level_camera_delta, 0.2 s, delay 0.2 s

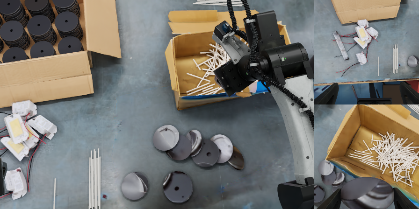R 176 858 387, -25 91 32, 80 1 59, 76. L -347 760 135, -1 90 44, 100 -2 5, 94. Camera 1071, 0 94 33, 100 0 0

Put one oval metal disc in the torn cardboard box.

R581560594512550501459 L500500500
